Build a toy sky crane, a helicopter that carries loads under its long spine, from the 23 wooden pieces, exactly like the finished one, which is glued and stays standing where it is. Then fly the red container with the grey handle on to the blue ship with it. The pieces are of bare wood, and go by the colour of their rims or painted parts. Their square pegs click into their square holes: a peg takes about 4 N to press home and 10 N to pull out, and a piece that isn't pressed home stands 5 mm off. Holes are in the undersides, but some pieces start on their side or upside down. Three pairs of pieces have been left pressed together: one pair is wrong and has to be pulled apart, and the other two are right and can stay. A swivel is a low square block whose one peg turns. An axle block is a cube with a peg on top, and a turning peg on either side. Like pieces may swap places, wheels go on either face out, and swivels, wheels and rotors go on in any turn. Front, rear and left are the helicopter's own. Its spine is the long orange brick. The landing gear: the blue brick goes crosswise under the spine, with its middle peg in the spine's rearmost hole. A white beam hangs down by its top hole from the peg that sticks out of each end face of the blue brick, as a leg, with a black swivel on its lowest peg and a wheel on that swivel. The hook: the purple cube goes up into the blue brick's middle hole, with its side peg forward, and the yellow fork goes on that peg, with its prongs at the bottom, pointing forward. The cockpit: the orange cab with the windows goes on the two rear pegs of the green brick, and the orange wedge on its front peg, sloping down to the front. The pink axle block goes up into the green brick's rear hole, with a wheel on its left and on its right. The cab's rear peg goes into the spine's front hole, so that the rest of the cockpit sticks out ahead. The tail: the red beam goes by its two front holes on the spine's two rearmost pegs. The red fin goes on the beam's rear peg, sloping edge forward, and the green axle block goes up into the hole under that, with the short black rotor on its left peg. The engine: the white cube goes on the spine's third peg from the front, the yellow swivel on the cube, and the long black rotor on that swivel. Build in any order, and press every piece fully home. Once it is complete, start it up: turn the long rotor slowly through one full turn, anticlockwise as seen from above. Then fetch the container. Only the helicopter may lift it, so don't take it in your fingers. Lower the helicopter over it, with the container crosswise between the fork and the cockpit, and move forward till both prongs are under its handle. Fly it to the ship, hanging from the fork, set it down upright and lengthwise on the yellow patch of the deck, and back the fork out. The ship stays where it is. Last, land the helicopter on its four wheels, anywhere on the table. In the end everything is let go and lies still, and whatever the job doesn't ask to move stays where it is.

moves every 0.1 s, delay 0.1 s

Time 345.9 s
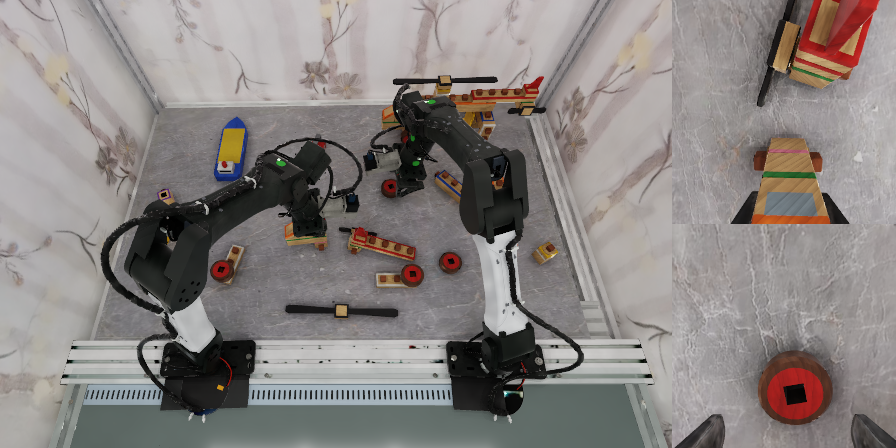C563 R533713388475597497486500599077 L487703350526596504512501401031

R494513505
R496511505
R496510504
R496510503
R495510503
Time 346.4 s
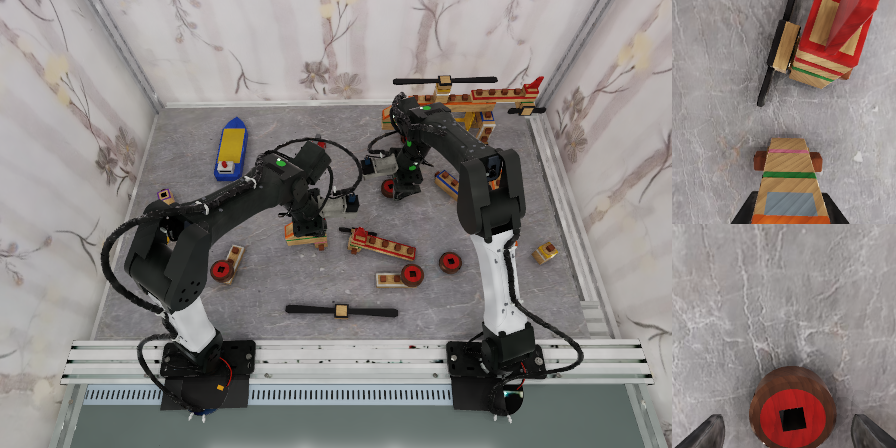C563 R531717388475597498485499599077 L487703350526596504512501401031

R495511502
R495509503
R497506503
R498504503
R498502503
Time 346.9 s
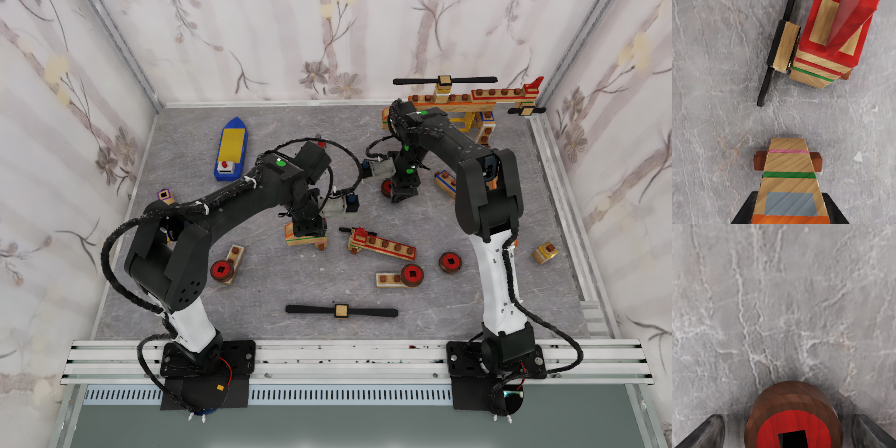C563 R530720388475597498484498599077 L487703350526596504512501401031

R499502502
R499501502
R499501502
R499501502
R499500502
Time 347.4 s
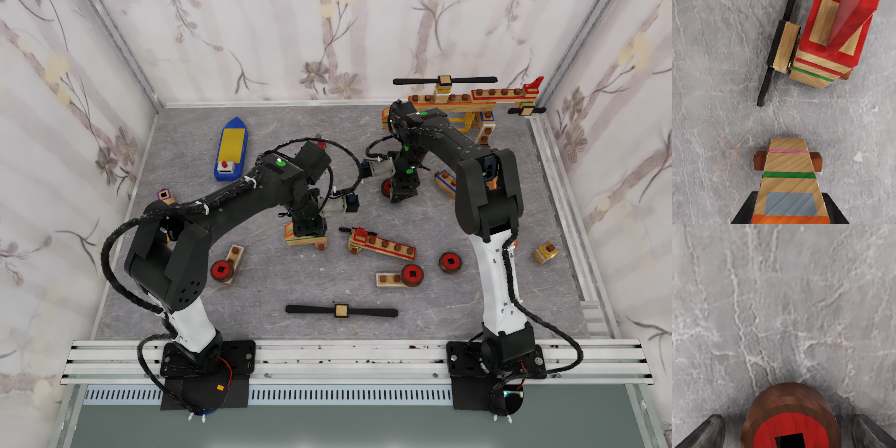C563 R530720388475597498485498599077 L487703350526596504512501401031

hold
hold
hold
R499500500500500500460 L500487500
R499500500500500500460 L499474499
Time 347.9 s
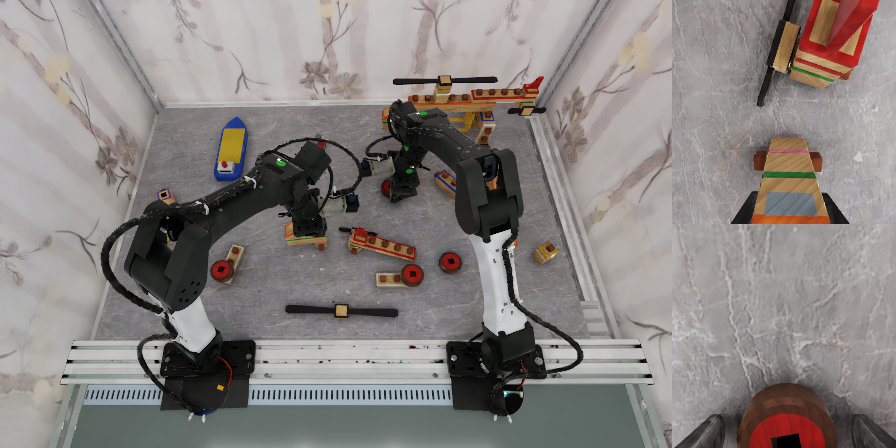C563 R530720389475597499487498599059 L487703350526596504512501401031

R499500500500500500460 L489475493494499495490
R500500500500500500460 L477482484488499491490
R500500501500500500460 L468493475481498486490
R500500501500500500460 L467501469478499483490
R500487501 L474502463478500480490
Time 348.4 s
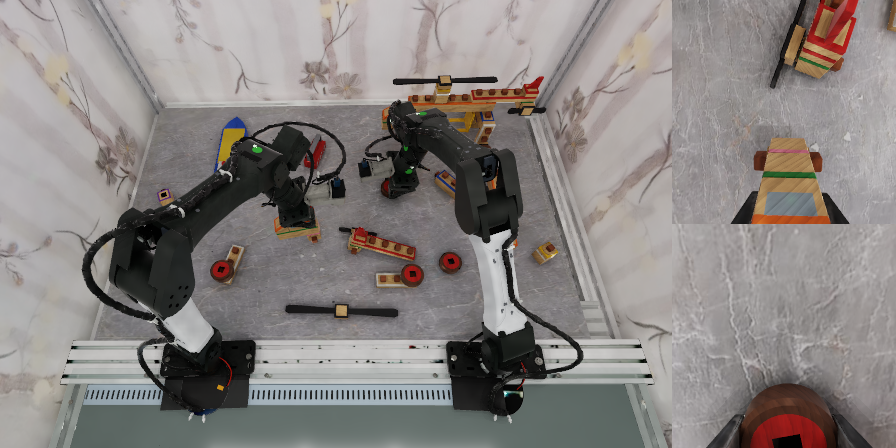C563 R530720389475597499487498599051 L481694350535594501517495402031

R500475500 L481497463480500476490
R489466498504500499490 L487491465482499474490
R478461495508500499490 L491487468485498473490
R478466493508499499490 L498489473488499478490
R473460492513500500490 L501491476489499479490
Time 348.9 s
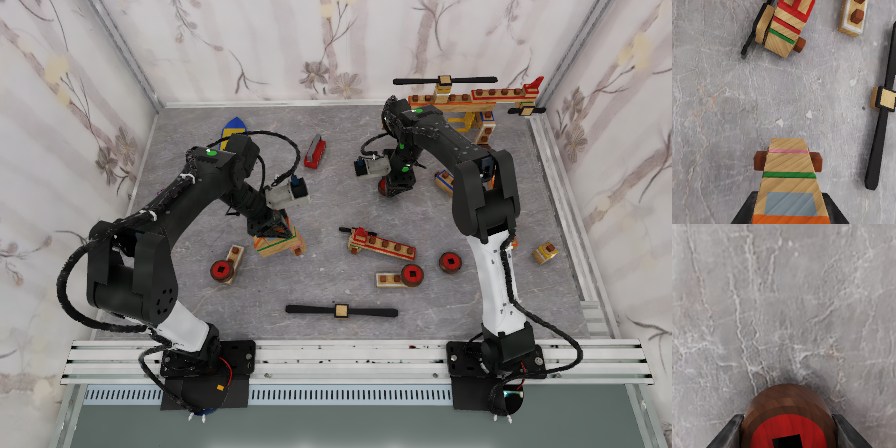C563 R525717387477597499485497599051 L469692343558581489520473406031

R471458493516502501490 L501493479490498479490
R468458493519503502490 L498494479490496478490
R474464500516502503490 L500495482491498482490
R473464500517503504490 L502494483492498482490
R473464499518504505490 L502493484493496480490
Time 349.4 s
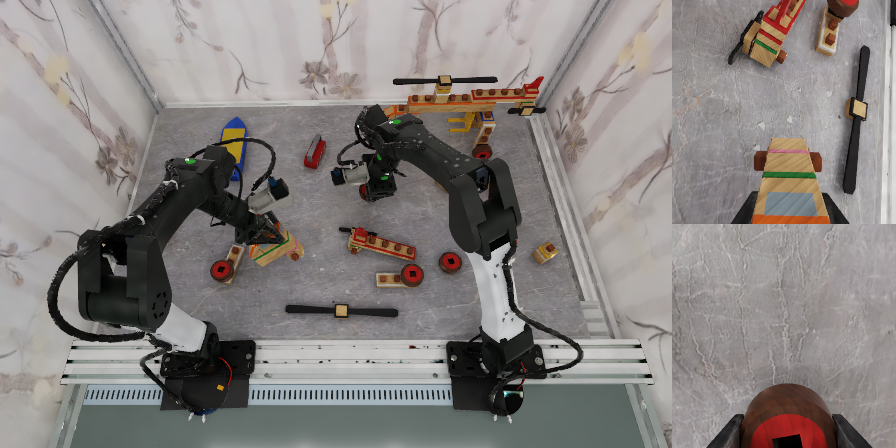C563 R513710380478597511483485597051 L467690340570570489518467408031

R470461494519505506490 L499495482492494478490
R474460499517504507490 L501494485493495482490
R472457499518504509490 L502492488495495481490
R473457497519505510490 L502490489496494480490
R471456491519505510490 L499491489496492478490
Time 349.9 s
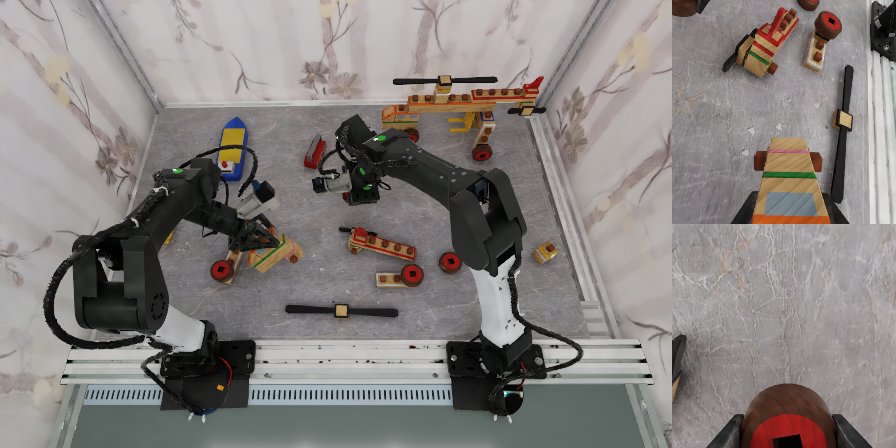C563 R504705374477594524486473595051 L464690337581559492520460410031

R475458496517504510490 L502491491497494481490
R473455495517504513490 L502490493498494480490
R475455493517505514490 L501488493499493479490
R473453488518506515490 L499488493499490478490
R476455494516505514490 L501489494498493481490
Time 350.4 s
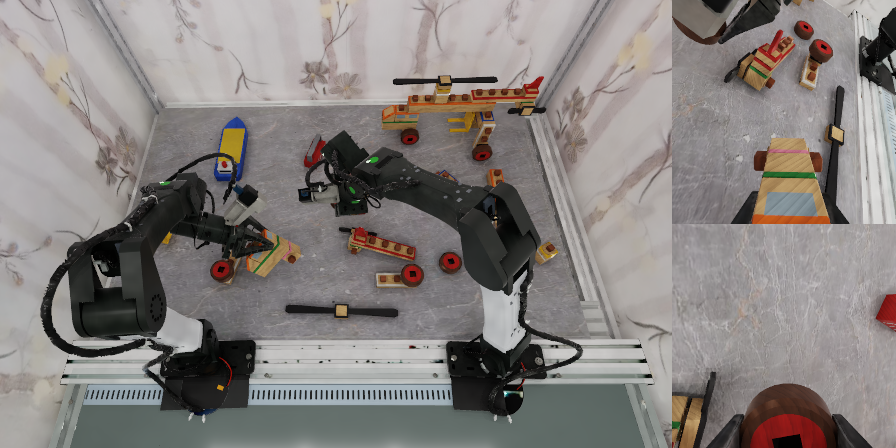C563 R496699367473590535489461592051 L461689336588548499522458412031

R475452492516505516490 L501488495499492481490
R478452490516506518490 L500487496500491480490
R477450483516506520490 L498488495499489479490
R479452490514504518490 L500488496499492482490
R478449490514505520490 L501487498500493484490
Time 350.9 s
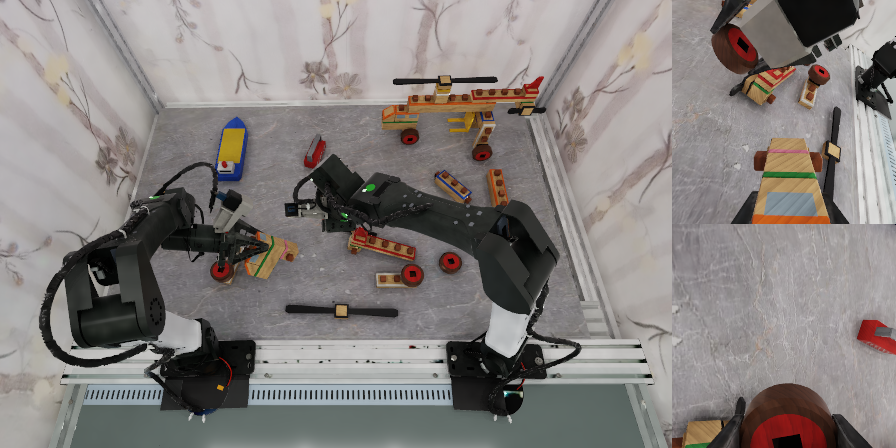C563 R487692355463581545495450586051 L459687335593535509525456414031

R480448488514506522490 L500488498500493484490
R482449481514506523490 L499489497499493484490
R479443474514505526490 L500491497498494486490
R479439475513505529490 L502492497497496487490
R483441480512506529490 L504493496496497488490
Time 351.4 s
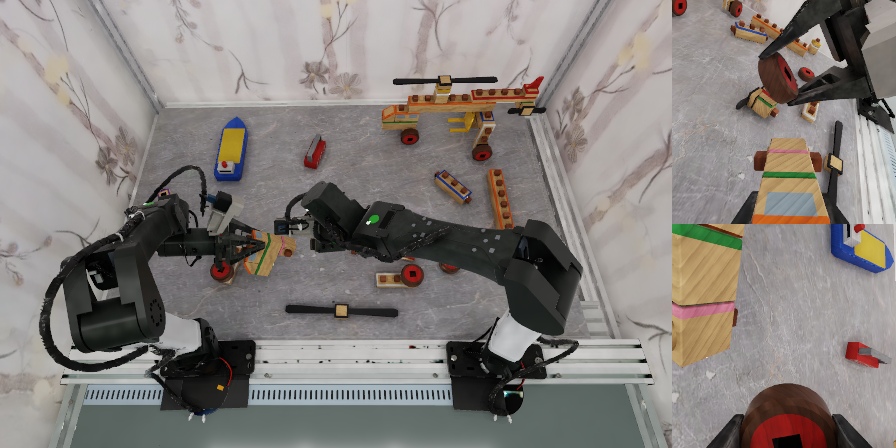C563 R481685344453571553504442581051 L458685335595529515526458413031

R486441479510507530490 L503493496496497489490
R489441477509507531490 L503494496495497490490
R491444479508506530490 L503495497495497491490
R493443477507506532490 L502495498496498493490
R495442475505506534490 L501496500497498495490
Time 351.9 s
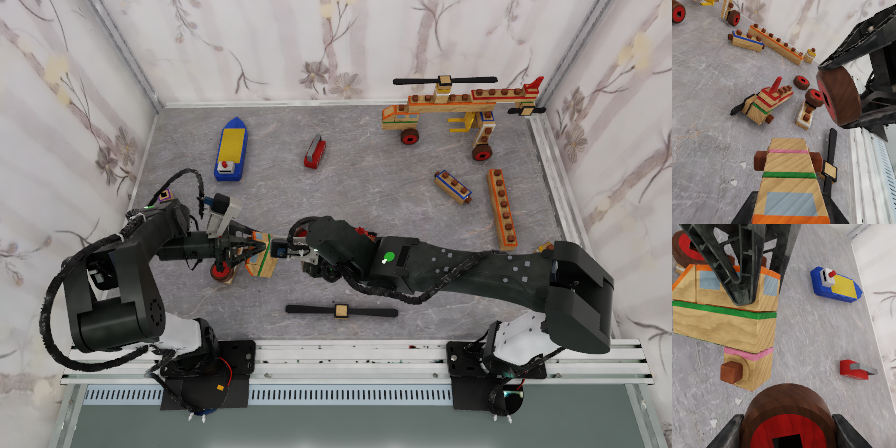C563 R478677332442558557517440578051 L458684334596523516525455414031

R497447480504505531490 L500497500498499497490
R496465489504505527490
R495484498503506524490
R495497500503505521490
R494498502503504519490
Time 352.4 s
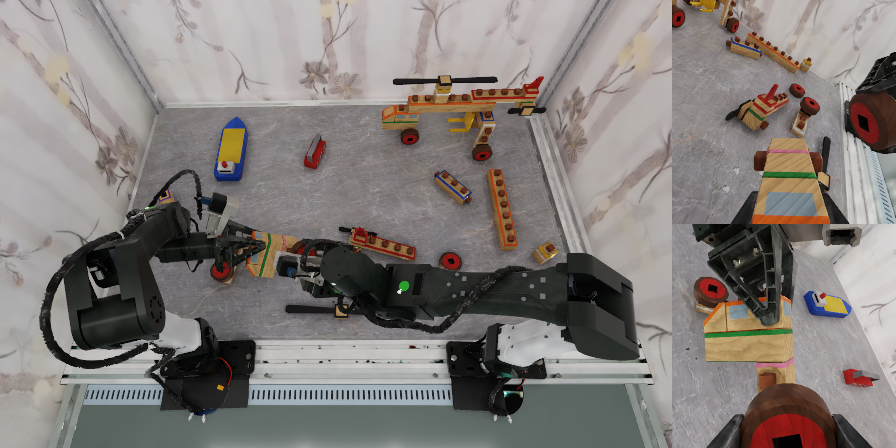C563 R479677323434546559529443577051 L458683334597520516524452416031

R492493504503503518490
R492488506504503517490
R492484506504503516490
R492482506503503515490
R491480507503502514490
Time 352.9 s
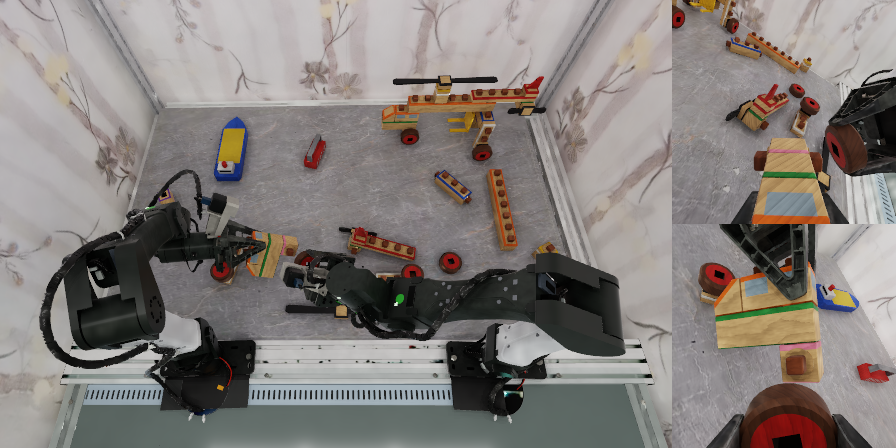C563 R479687323433542560533444576051 L458683334597520516524452415031

R491480508503502513490
R490481509503502512490
R490482510503502511490
R490482510503502511490
R491479510503502511490
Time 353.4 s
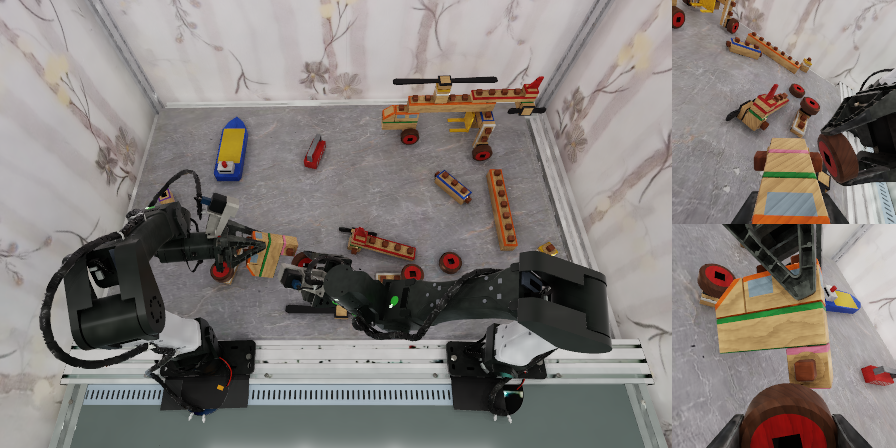C563 R477689323432541561533444576051 L458683334597520516524452415031

R492476509503501511490
R493473508503501512490
R492473507503501512490
R493474506503501511490
R493475506503501511490
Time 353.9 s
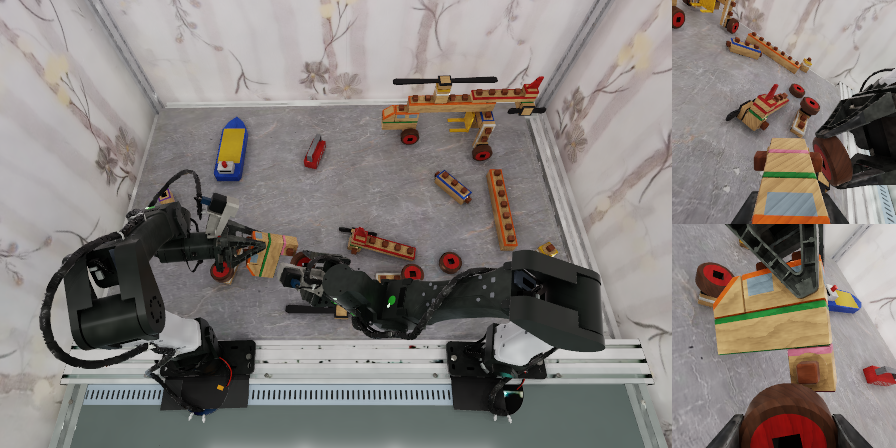C563 R477689324432541561534444576051 L458683334597520516524452415031

R494477505503501510490
R495480504502501508490
R496484502502500506490
R498488502501500504490
R499491501
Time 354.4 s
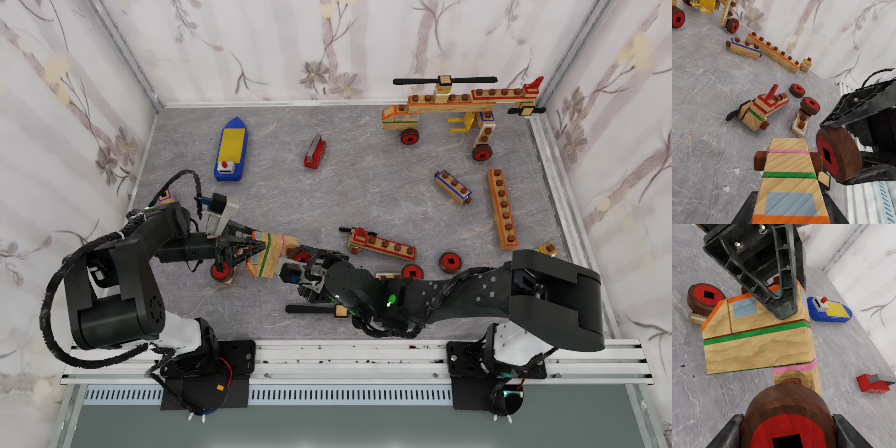C563 R475686325430535562539446574051 L458683334597520516524452415031

R499493500
R499494499
R499495499
R499496500
R499498500
